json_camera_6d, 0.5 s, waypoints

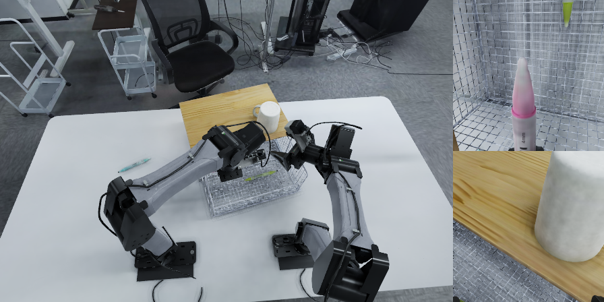R 180 -25 766, -67 -31 67, 65 -68 34, 91. L -2 51 754, -5 21 98, 26 95 -19, 12. Camera 854, -1 -52 -85
{"right": {"position": [0.180, -0.025, 0.766], "rotation": [-0.351, -0.665, -0.659, 0.649, -0.681, 0.340], "gripper": 0.091}, "left": {"position": [-0.002, 0.051, 0.754], "rotation": [0.964, -0.243, 0.106, 0.259, 0.947, -0.190], "gripper": 0.012}}

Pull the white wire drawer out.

{"right": {"position": [0.199, -0.101, 0.750], "rotation": [-0.147, -0.601, -0.786, 0.698, -0.626, 0.348], "gripper": 0.092}, "left": {"position": [0.018, 0.085, 0.855], "rotation": [0.960, -0.259, 0.104, 0.272, 0.952, -0.139], "gripper": 0.000}}
